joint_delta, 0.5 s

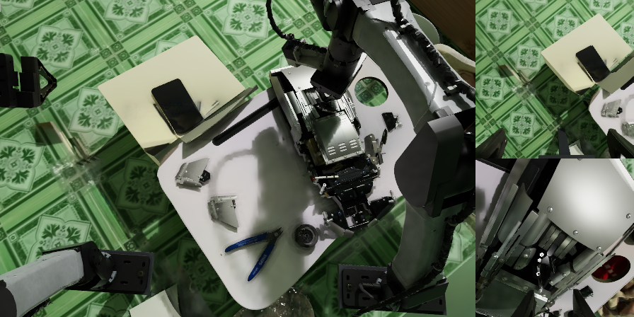R joints 21 126 114 -82 2 -38, 387 -159 108, -4 -6 -100, 86 -51 0, 36. L joints 14 77 98 -84 7 12, 274 345 310, 45 -1 -89, 0 -100 1, 93. Camera 52 0 746, 27 4 -96, 6 -100 -2

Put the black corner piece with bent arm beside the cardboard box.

R543595602398577395495
